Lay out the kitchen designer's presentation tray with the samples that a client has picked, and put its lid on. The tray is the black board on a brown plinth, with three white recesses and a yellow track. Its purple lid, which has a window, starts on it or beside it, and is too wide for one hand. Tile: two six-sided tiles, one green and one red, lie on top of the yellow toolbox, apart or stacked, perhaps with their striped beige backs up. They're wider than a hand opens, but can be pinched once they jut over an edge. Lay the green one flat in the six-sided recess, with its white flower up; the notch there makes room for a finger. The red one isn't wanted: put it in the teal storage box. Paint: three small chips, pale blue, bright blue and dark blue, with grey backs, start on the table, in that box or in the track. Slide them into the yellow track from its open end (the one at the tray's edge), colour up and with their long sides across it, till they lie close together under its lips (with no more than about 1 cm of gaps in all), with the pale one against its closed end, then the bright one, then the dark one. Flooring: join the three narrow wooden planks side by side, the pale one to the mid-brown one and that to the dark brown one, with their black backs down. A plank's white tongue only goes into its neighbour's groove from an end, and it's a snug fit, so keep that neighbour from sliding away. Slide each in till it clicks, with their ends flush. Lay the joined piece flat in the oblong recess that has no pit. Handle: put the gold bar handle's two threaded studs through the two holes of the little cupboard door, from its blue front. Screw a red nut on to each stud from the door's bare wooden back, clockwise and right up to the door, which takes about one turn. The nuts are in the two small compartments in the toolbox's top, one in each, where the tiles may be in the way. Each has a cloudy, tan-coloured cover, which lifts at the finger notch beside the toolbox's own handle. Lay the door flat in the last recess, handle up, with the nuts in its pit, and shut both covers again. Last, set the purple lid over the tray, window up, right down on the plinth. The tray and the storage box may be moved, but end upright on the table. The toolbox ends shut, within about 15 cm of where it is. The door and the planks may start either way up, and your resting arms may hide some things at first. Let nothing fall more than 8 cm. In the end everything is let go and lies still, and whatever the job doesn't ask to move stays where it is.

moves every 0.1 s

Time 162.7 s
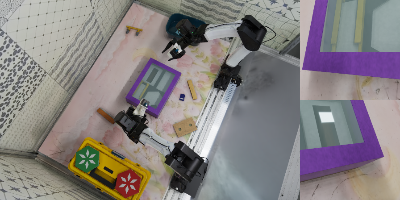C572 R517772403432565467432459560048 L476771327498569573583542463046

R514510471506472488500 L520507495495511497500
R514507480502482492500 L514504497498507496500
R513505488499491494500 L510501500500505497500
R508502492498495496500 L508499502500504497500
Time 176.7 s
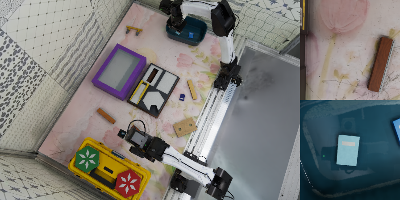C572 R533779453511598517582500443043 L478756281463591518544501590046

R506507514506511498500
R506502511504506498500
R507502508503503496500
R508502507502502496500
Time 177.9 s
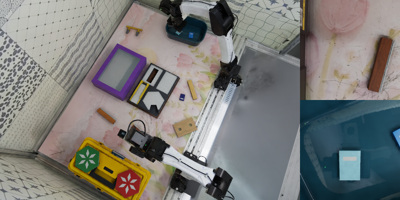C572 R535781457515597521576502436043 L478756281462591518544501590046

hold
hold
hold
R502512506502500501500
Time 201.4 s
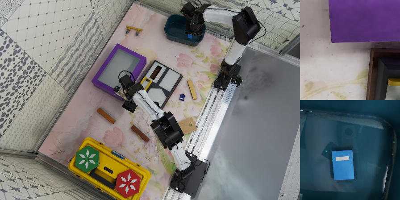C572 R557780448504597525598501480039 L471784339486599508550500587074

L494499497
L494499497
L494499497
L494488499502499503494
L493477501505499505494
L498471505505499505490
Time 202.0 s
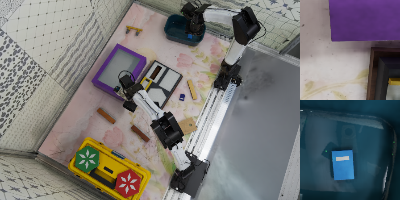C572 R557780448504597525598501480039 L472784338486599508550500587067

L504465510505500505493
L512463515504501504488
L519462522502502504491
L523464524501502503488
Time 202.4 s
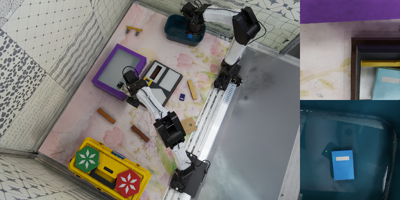C572 R557780448504597525598501480039 L476779342486599509552499585054

L524469521499501502492
L514481510498499501495
L505493500497497501500
L497498495497497501500
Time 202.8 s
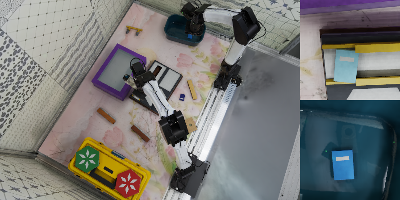C572 R557780448504597525598501480039 L484773349487599510555499583046

L494497496499497502500
L493495498500498502500
L492494500501498503500
L493494500501498502500
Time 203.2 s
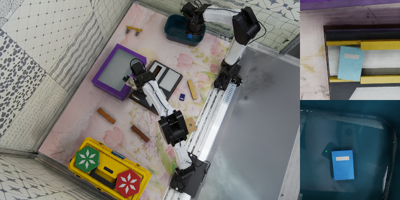C572 R557780448504597525598501480039 L483773348487599508555501584046

L494495501
L496495501
L498497501
hold
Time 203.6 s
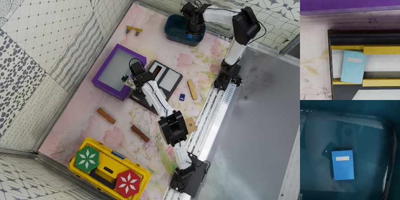C572 R557780448504597525598501480039 L482772348485598509553500585046

hold
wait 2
L494512505501499501500
L486523510502499502500
L484530511
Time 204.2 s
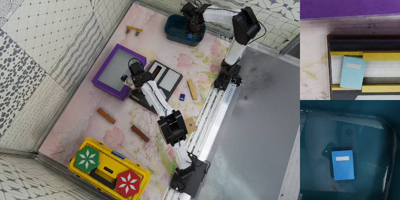C572 R557780448504597525598501480039 L480774349484598510553500585046

L486534510
L493529506499500500500
L499525503498501499500
L501518500
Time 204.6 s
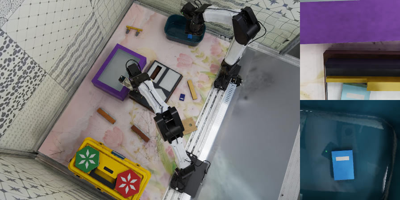C572 R557780448504597525598501480039 L477781351484598509551500586046

L501513499
L502509499
L502509499
L502509498
L502509498
L502509498
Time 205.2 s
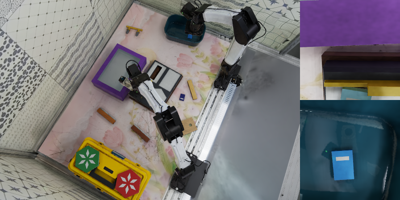C572 R557780448504597525598501480039 L477782351484598509551500586046

L502506499
L501503500
hold
L501500500500500500460
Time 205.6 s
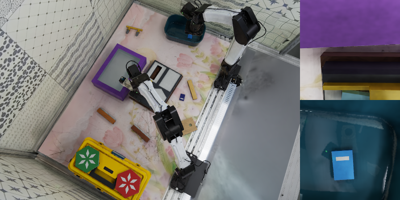C572 R557780448504597525598501480039 L477783351485598508552501585046

L501500500500500500460
L501500500500500500475
L500500499500500500475
L500500499500500500475
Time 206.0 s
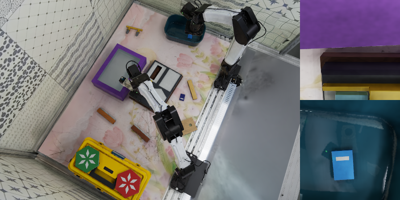C572 R557780448504597525598501480039 L477784351484598509552501585026

L499499498
L498500498
L496500497500499500490
L494500496
L495500497
L495500497
L496500497
L497499497
L497500497
L497500497
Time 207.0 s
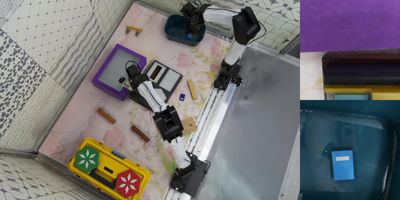C572 R557780448504597525598501480039 L477784351484598509552501585026

L497500497
L497500497
L497500497
L497500497
L497500498500498500514
L497500497500498500510
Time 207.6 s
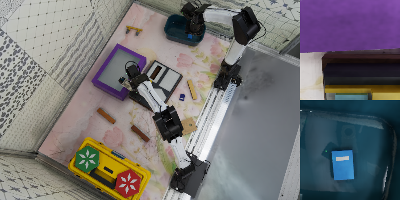C572 R557780448504597525598501480039 L476784350485598509552500586031

L497500497500498500508
hold
L502497503
L502497504
L500485504503500502500
L498474505505500504500
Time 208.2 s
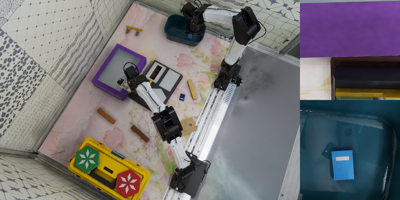C572 R557780448504597525598501480039 L475784349485599508550501586035

L496468501507500504486
L494461497508501505486
L491462489508501505471
L489467485508502505474
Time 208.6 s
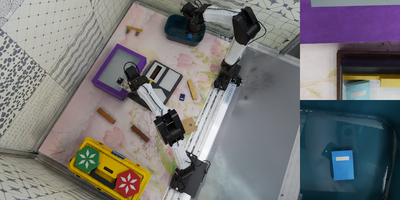C572 R557780448504597525598501480039 L475778347482598512550499586005

L489477488506502504490
L493484495504502503500
L497487504504503502500
L500489505504503502500
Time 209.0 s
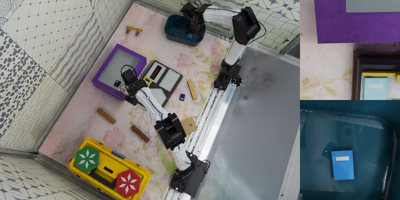C572 R557780448504597525598501480039 L472775343480597513550498587000

L500489505504503501500
L500489504503502501500
L500489504503502501500
L501490503503501501500
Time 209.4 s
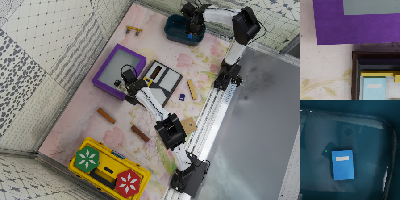C572 R557780448504597525598501480039 L472775344480597514551498586000

L501492503
L501495503
L501500502
L501502501
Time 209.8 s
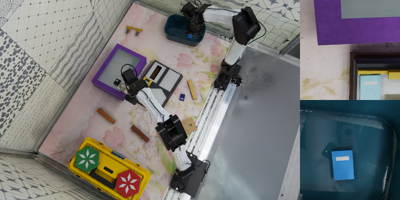C572 R557780448504597525598501480039 L472772344479596517551496586000

L501502501
L501502501
L500502501
L500502501
L499502500
L499502500
L499502500
L500502500
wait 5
L500508500498500499500
L501514500497500498500
L501518500497501498500
L501518500497501498500
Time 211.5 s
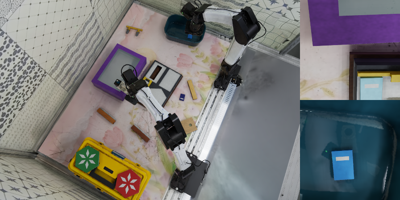C572 R557780448504597525598501480039 L472775345480597515552497586000

L501514499497500498500
L502512498497500498500
L503514497496500497500
L503516497496501497500
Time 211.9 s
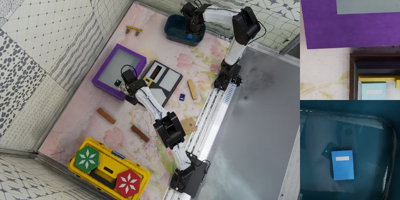C572 R557780448504597525598501480039 L472778345482597513552498586000

L503519497495501497500
L503521496495500497500
L503516497496500497500
L502509497497500498500
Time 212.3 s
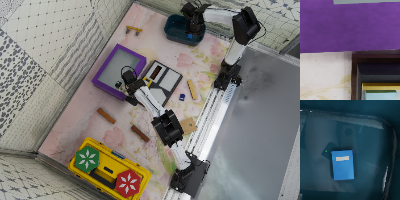C572 R557780448504597525598501480039 L472783344484598510552500586000

L502505498
L501503498
L501503498
L502503498
L502502498
L502502498
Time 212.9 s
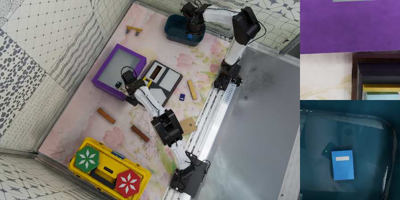C572 R557780448504597525598501480039 L473784344484598509552500586000

L501501499
L501501499
hold
L500500500500500500540
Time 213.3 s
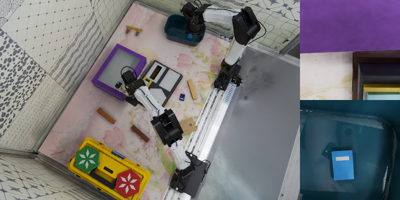C572 R557780448504597525598501480039 L473784344485598508552501585000

L500500500500500500540
L501500500500500500540
L500500500500500500540
L500500500500500500540
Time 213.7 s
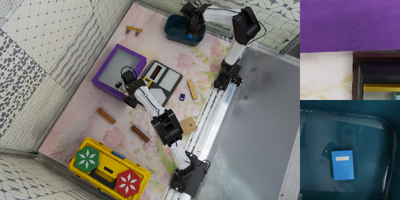C572 R557780448504597525598501480039 L473784344485599508552501585066

L500500500500500500522
L500500500500500500506
hold
hold
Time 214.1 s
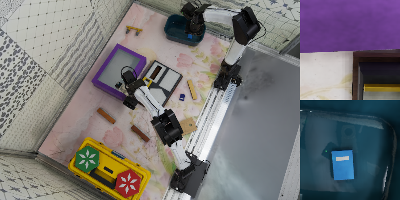C572 R557780448504597525598501480039 L473784344485599508552501585087

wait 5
R498512510505498501500
R497523520509497502500
R497530524511496501500
R495530526511496501500
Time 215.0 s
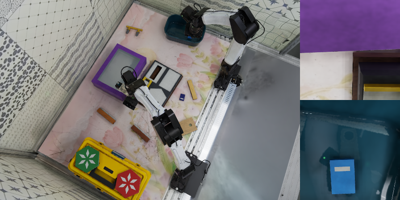C572 R557787449504595530599501483039 L473784344485599508552501585087

R496524521508497500500
R498519515504498499500
R498511511
R500506508
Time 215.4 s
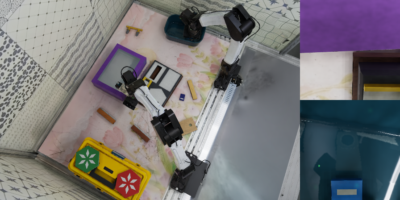C572 R557793452504594532599501486039 L473784344485599508552501585087

R500502507
R500501506
R501501506
R501501505
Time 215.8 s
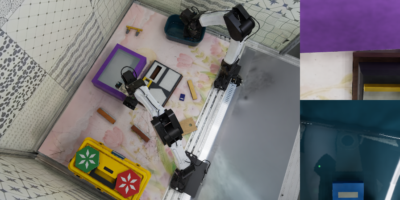C572 R557793453504594533599501486039 L473784344485599508552501585087

R501501504
R500501502
hold
hold
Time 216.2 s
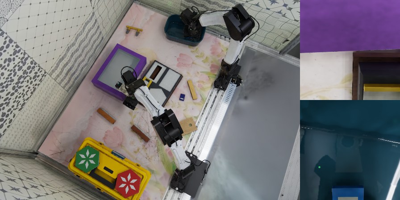C572 R557793454504594534599501486039 L473784344485599508552501585087

hold
R500501501
R500502501
R500502501
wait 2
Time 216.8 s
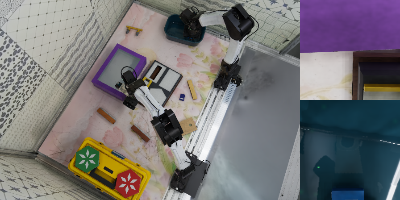C572 R557794454504594534599501486039 L473784344485599508552501585087

hold
R500500500500500501461 L500500500500500500487
R500500500500500501461 L500500500500500500487
R500500500500500500475 L500500500500500500492
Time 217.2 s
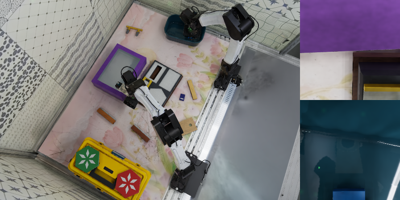C572 R557794454504594534599501486026 L473784344485599508552501585074

R499500499500500500475
R499500499500500500475
hold
R499487498 L499488501503500502494
R499474498 L497476502506500503494
R487457496500497500490 L497467491507500506494
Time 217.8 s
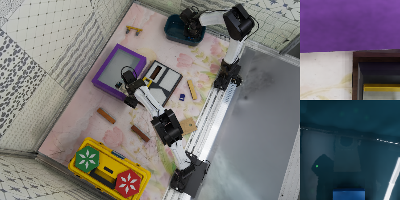C572 R558794454505594533599499486026 L473784344485599508552501585069

R473440496502493501490 L497458479509499508500
R459437490503489502490 L498453461509498510500
R457444481503487500490 L497453451508497512500
R458462470501486498490 L493458444507497513500
